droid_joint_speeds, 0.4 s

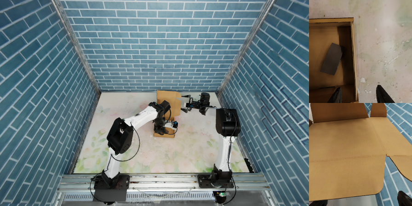R joints 0 128 80 21 -66 -74, 522 -154 121, 36 91 -18, 67 -12 73, 91. L joints -41 118 99 -66 13 55, 286 2 98, -8 -23 -97, -99 10 6, 45. Camera -121 66 888, 64 -1 -77, -1 -100 1

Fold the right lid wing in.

[0.00, 0.01, 0.00, 0.02, 0.00, 0.00, 0.00, 0.00, 0.00, 0.00, 0.00, 0.00, 0.00, 0.52]
